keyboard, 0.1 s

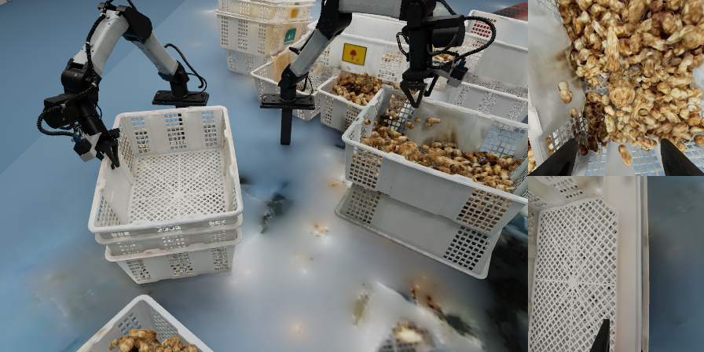R -425 647 748, 39 82 -42, -92 35 -17, 12. L 451 515 884, 24 95 -21, -65 0 -76, 77. Camera 911, 0 68 73, 100 0 0

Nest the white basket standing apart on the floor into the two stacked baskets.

R> x12
